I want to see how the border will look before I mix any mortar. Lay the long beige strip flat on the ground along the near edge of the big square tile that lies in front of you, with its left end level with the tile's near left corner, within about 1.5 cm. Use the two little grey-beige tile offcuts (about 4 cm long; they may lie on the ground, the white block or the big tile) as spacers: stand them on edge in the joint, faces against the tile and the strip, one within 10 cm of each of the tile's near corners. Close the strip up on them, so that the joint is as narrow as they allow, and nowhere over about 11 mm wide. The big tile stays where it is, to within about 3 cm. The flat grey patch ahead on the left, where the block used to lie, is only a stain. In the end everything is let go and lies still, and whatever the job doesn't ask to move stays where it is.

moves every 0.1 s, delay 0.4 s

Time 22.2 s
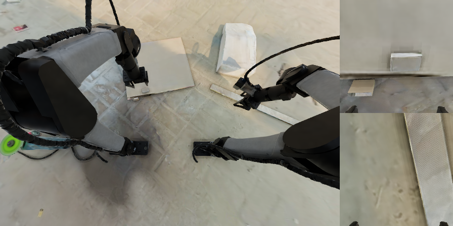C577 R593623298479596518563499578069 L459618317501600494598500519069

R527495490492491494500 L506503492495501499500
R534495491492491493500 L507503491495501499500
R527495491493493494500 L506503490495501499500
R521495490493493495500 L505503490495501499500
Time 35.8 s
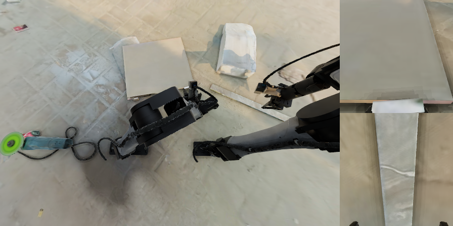C577 R627623295500600499546501589069 L525634323479535591597499522039

L499500498
L499500498
L499500498
L499500498
L499500498
L499500498
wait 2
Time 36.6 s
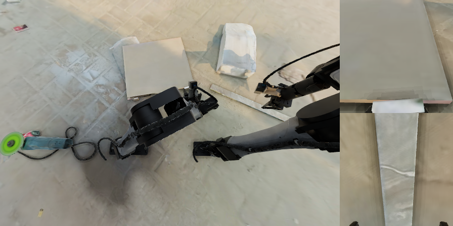C577 R627623295500600499546501589069 L525634323480535592597499522039

hold
hold
L499504500499500502490
L499508500498500503490
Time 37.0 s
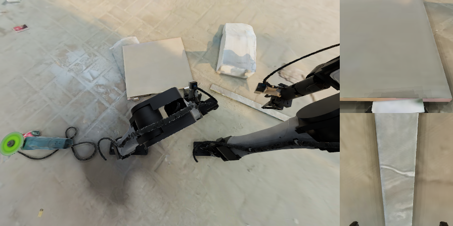C577 R627623295500600499546501589069 L525634323480534592598499522039

L500507500498500503490
L500507500498500503490
L500507500498500503525
L500507500498500502525
L501506501499500502518
L503503501
L503502502
L503502502
L503487501504500500522
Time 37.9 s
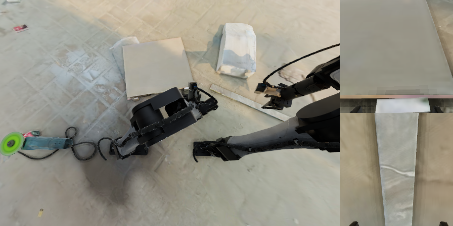C577 R627623295500600499546501589069 L525636322478535591597502522062

L502472499508500500522
L502471499508500500512
L493463498508499499500
L486454499508498497500
L474452497506496495500
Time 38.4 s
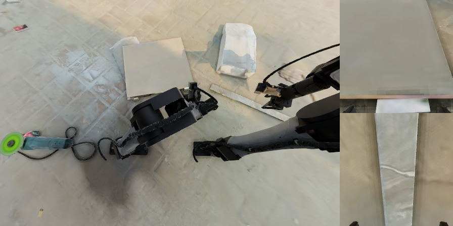C577 R627623295500600499546501589069 L525635322478534591597503522078

L468454497503495493500
L467463497501495493500
L463470495497495494510
L461475494494495494510
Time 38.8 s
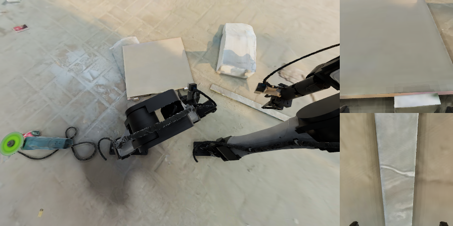C577 R627623295500600499546501589069 L521631319479532592598506520084

L460477492492496493505
L460476491491496492500
L460476489490497493500
L461477488489497493500
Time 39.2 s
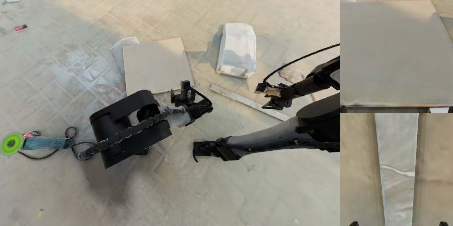C577 R627623295500600499546501589069 L511621316477533591597504523090

L473484492491498495500
L473485491491498495500
L469486489490498496500
L462481487489497495500
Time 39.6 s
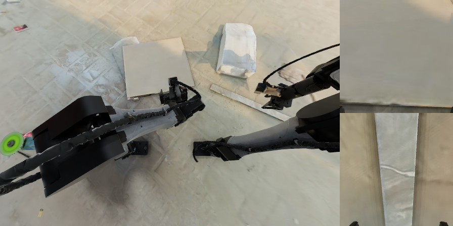C577 R627623295500600499546501589069 L498614312476542587597502526092

L472483491492497495500
L472484490491498496500
L469487488489498497500
L462481486489498495500
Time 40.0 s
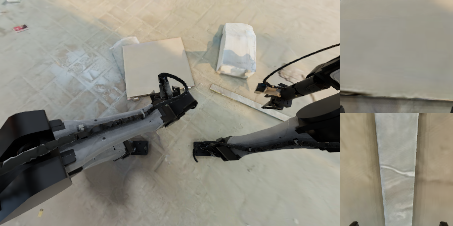C577 R627623295500600499546501589069 L489609309476551582596502527092

L472483489492499496500
L473484488491500497500
L472486487489501498500
L465479486488500497500
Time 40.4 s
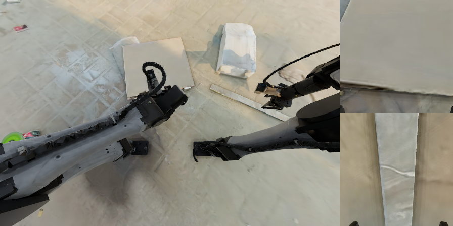C577 R627623295500600499546501589069 L479605306476559577595500530092

L476478490493500496500
R500508500 L478476490493501495500
R501517501501500499500 L475478489491502496500
R502524501 L467474487490501495500
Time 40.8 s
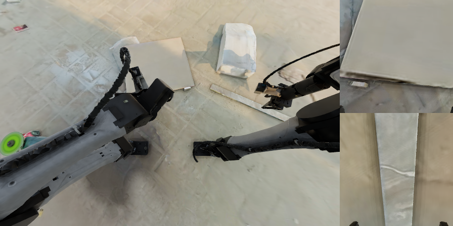C577 R627623295500600499546501589069 L469601302475568569595501533092

R504519503 L478476491494502495500
R506517504 L480477489494503495500
R506520504 L477478488492504496500
R504524502 L471474488492502495500
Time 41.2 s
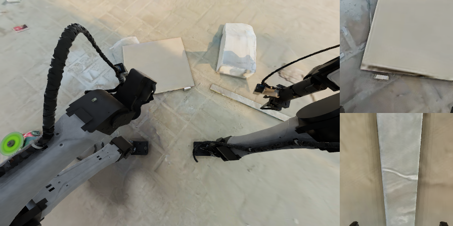C577 R626625294499600499546501589069 L459597298476575562594502535092

R503522502 L479475490495503495500
R503519502 L486478491496505495500
R503516501 L489482492496506496500
R502515501 L488481494498504496500
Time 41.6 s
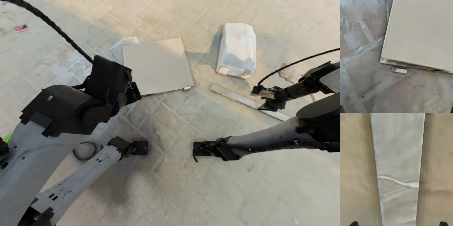C577 R627629295501600500546499589069 L449592294477581554593502538092

R502515500 L490481496499504497500
R501515500 L493483497500504497500
R501514500 L494484499501504498500
R501514499 L495484500502503498500
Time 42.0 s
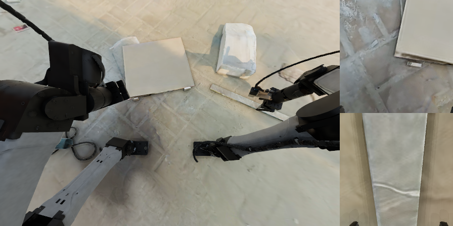C577 R627632295502600501545498589069 L442588291479586547592502538092

R500514499 L495484501502502498500
R500513499 L494483502502502498500
R500513499 L494483502503502498500
R501512499 L497485503504502498500
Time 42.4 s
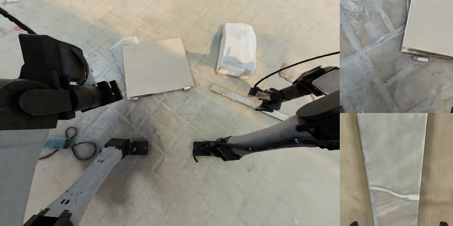C577 R627633295502600501545498589069 L439586289481588543593502537092

R500512499 L500486503505502499500
R500511499 L501487505505501499500
R500511499 L500486505506501499500
R500511499 L500486506506501499500
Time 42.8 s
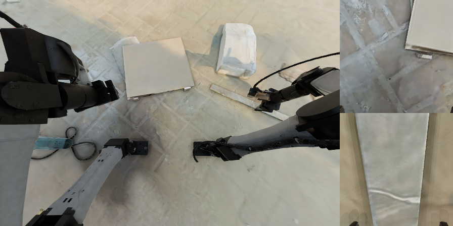C577 R627634295502600501545498589069 L436585288482590540593502537092

R500511499 L500486506506501499500
R500511499 L500485506506500499500
R500510499 L499485506506500499500
R500510499 L499485506507500499500
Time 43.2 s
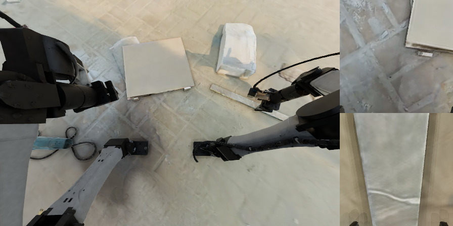C577 R627634295502600501545498589069 L437585287483591539593502535092

R500509499 L499486506507500499500
R500507499 L499486506507500499500
R500506499 L499486506507500500500
R500506499 L499486506507499500500
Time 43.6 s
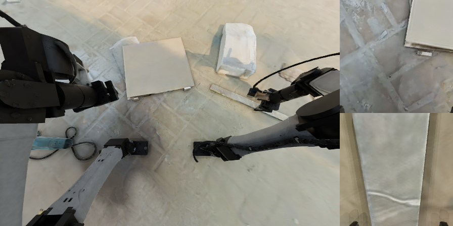C577 R627635295502600501545498589069 L437585287484591539594502535092

R500506499 L499486506507499500500
R500506499 L499486506507499500500
R500506499 L498486506507499500500
R500506499 L498486506507499500500
R500506499 L499486506507499500500
R500505499 L499486506507499500500
R500503499 L499486506507499500500
L498486506507499500500
L498486506507499500500
L498486506507499500500
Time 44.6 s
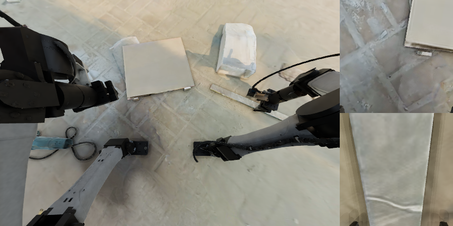C577 R627636295501600501545499589069 L437585287484591539594502535092

L499486506507499500500
L499486506507499500500
L499487505506499500500
L499488505506499500500
L499488505506499500500
L499489505506499500500
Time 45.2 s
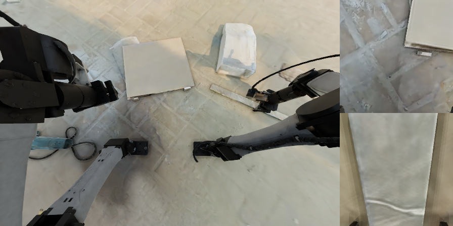C577 R627637295501600500545499589069 L437585287484591539594502535092

L499489505506499500500
R500502500 L499489505506499500500
R500504500 L498489505505499500500
R500504500500500500460 L498489505505499500500
R500503501500499500460 L499490505505499500500
R501502501500499499477 L500492504504500500500
R501502502501500499489 L499493504504500500500
R500502502501500500489 L499493504504499500500
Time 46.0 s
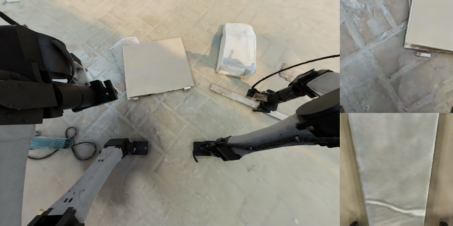C577 R627637295501600500546499589060 L437584288484590540594501535092

R500502501500500500489 L499493504504499500500
R500490501 L500493504504499500500
R501477502 L499493504504499500500
R493459502501499499490 L499493504504499500500
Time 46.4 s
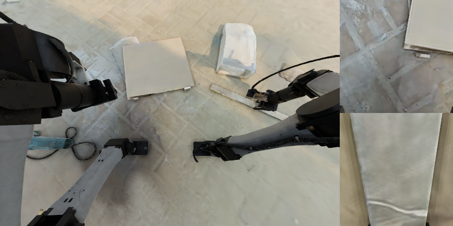C577 R627637295501600500546500589040 L437583288484590541594501535092

R486441503 L499493504504499500500
R475435506502497498490 L499493504504499500500
R466431509503496496490 L499493504504499500500
R457444511504494496490 L499493504504499500500
R452459509503493497490 L499493504504499500500
R454474504502495499490 L499493504504499500500
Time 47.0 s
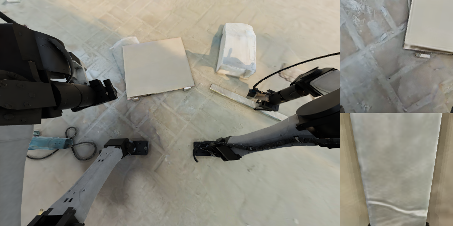C577 R625633293498600497545504589040 L437583288484590541594501535092

R454481502501495499490 L499493504504499500500
R455481504502495498490 L499494503503499500500
R456479506504495497490 L499497502
R457478507505495497490
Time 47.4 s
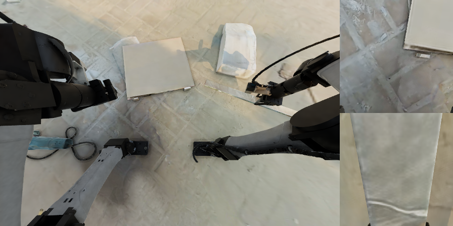C577 R615621297501600499538500592040 L437583288484590541594501535092

R457480507505495497490
R458482507504495498490
R456483507504495498490
R456483506504495498490
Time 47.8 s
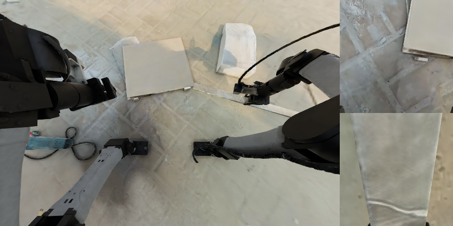C577 R598620297499600496529504596040 L437581289484588544594500535092

R456483505505496498490
R456482505505496499490
R456483505504496499490
R457483505504496499490
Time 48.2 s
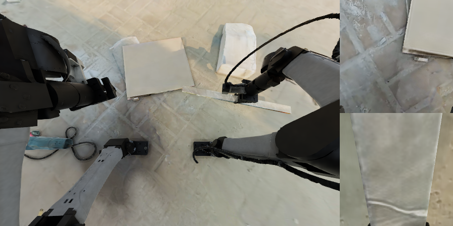C577 R584619298499600497520504598040 L437581289484588544594500535092

R455484504504496499490
R455484502504497500490
R456484502504497500490
R456484503504497500490
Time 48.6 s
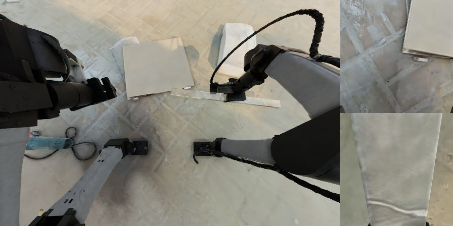C577 R570618300500600497511503599040 L437581289484588544594500535092

R455484504504497500490
R456484505504497500490
R456483508505497501490
R455483510505496501490
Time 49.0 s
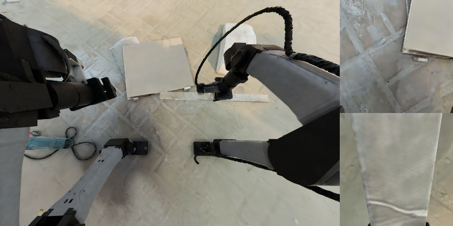C577 R555618301501600497503503600040 L437581289484588544594500535092

R455484511504496501490
R453485510504496501490
R453485510504496502490
R454485509504496502490
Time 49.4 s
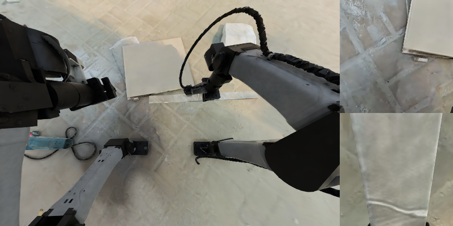C577 R541617300501600497495503600040 L437581289484588544594500535093

R454485509504496502490
R452486509504496502490
R457487507504497502490
R462495507504497502490
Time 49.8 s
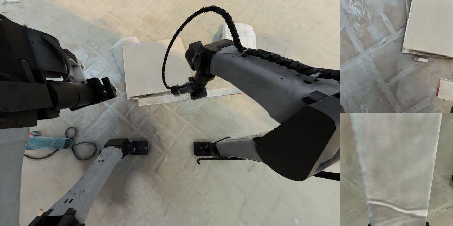C577 R527617302502600497486503599040 L437581289484588544594500535093

R467502508503498502490
R475513510504499503490
R480519513505500503490
R485512513506501504490
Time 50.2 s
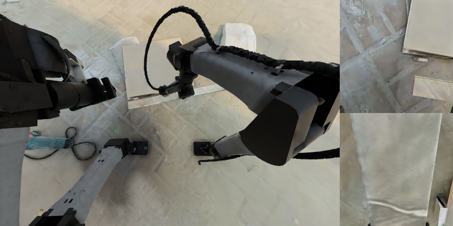C577 R514618303502600497479503598040 L437581289484588544594500535093

R488512510505501504490
R490511509505501504490
R490511509505500503490
R490510508504500503490
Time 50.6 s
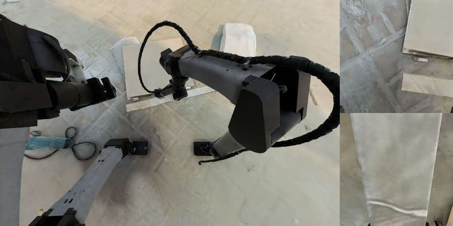C577 R509625304503600496477505597040 L437581289484588544594500535093

R490507509505500503490
R491503508505501503490
R491500508505501503490
R492500508504500503490
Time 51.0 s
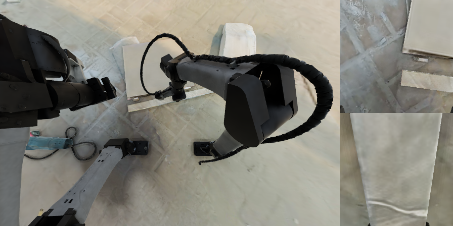C577 R509632305503600496477504597040 L437581289484588544594500535093

R492500507504500503490
R493501506504500503490
R493500505503500502490
R494497505503500502490
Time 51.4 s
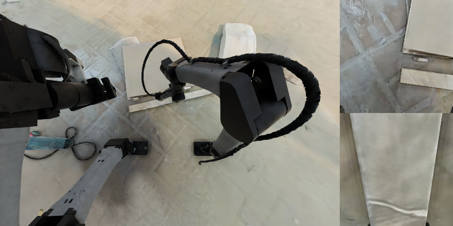C577 R508636306503600497477503597040 L436581289484588544594500535093

R494497505503501502490
R494497505503501502490
R493497505503500502490
R493497505503500502490
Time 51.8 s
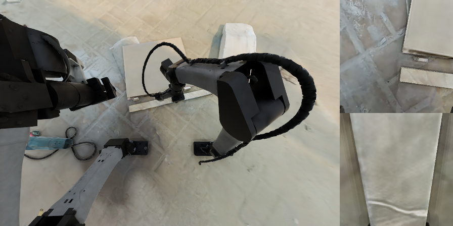C577 R508637306502600498477503597040 L436581289484588544594500535093

R494497505503500502490
R494497505503500502490
R494497505503500502490
R492495508504501502490
R492492512505501502490
R492490517506501502490
R490487522507502502490
R488488527507501502490
R487489530507501502490
R488490531507501502490
R490490531508501503490
R491490533509502503490
R491490533511501504490
R490491533511501504490
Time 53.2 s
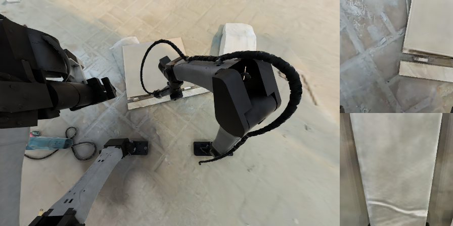C577 R505637311501600500477500597040 L436581289484588544594500535093

R488491535513501505490
R487490538514501506490
R486489540516501506490
R485488543517501507490
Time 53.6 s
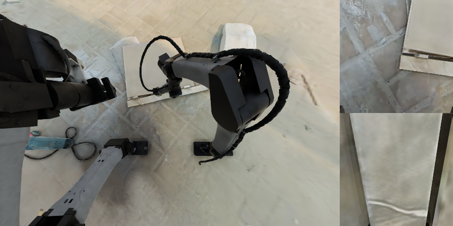C577 R505637314501600501478500598040 L436581289484588544594500535093

R484486546518502507490
R483485548519502507490
R483484549520502507490
R483484548520502508490
R483483548520502508490
R483483548520502508490
R483483548520502508490
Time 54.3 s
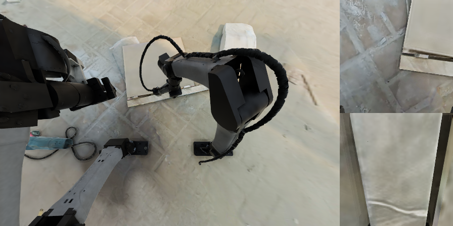C577 R505637314501600500478500598040 L436581289484588544594500535093

R483483548520502508490
R483483548520502508490
R483483548520502508490
R483482548520502508490
R500500500500500500490
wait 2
R500499503
R500499503
R500499503
R500499503
R500500503
R500499503
R500500503
R500500502
R500499502
R500500503
R500500503
R500499502
R500499502
R500500502
R500500502
R500500502
R500499502
R500500502
R500499503
R500500502
R500500502
R500500502
R500500502
R500500502
R500500502
R500500502
R500500502501500500514
R500500502501500500509
R500499502501500500506
R499500504
R499500504
R499500504
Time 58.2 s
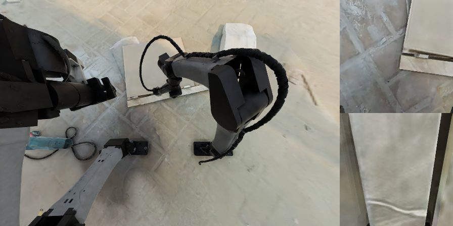C577 R505637314502600500478501598046 L436581289484588544594500535093

R499500504
R499490504
R499481504
R500469504501501501500
R500456504
R505446504502505505540
R512441502501508507540
R523442495498514510527
R528447491496517513506
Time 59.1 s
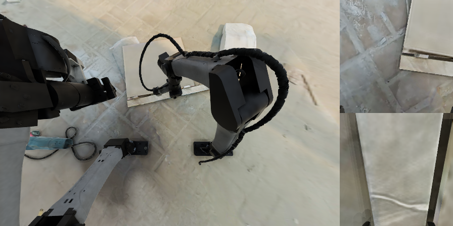C577 R505635314503600499478501598049 L436581289484588544594500535093

R530452488496520515500
R530455487496521516500
R528458485496521517500
R527459485496521518500
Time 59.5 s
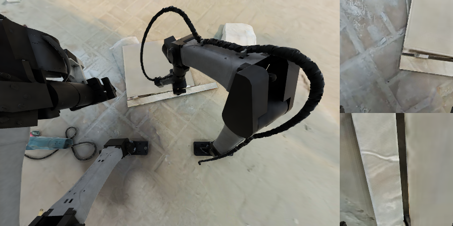C577 R510621318497600504487495599092 L436581289484588544594500535093

R526460485497520519500
R525459485498520519500
R524459485500520519500
R522459486501520519500
